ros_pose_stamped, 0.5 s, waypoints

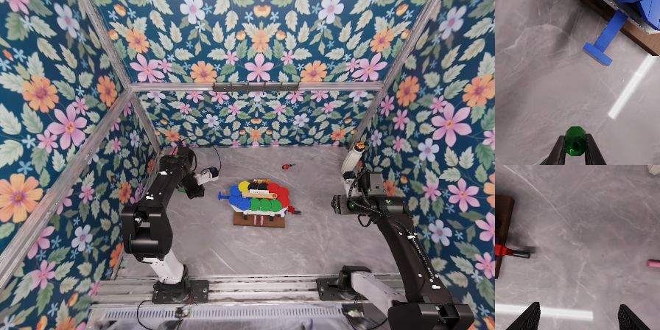R 253 -305 195, 51 3 -86, 4 -100 -1, 65. L 338 257 142, 12 -21 -97, -87 -49 0, 18. Camera -119 62 883, 64 -1 -77, -1 -100 0
right_pose: {position: {x: 0.2534, y: -0.3047, z: 0.1946}, orientation: {x: -0.964, y: -0.017, z: -0.263, w: 0.012}}
right_gripper: {position: 0.0654}
left_pose: {position: {x: 0.3380, y: 0.2568, z: 0.1417}, orientation: {x: 0.857, y: -0.500, z: 0.108, w: 0.062}}
left_gripper: {position: 0.0176}

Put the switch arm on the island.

right_pose: {position: {x: 0.2537, y: -0.3046, z: 0.1946}, orientation: {x: -0.965, y: -0.017, z: -0.263, w: 0.012}}
right_gripper: {position: 0.0650}
left_pose: {position: {x: 0.3131, y: 0.1195, z: 0.1864}, orientation: {x: 0.888, y: -0.443, z: 0.109, w: 0.053}}
left_gripper: {position: 0.0046}
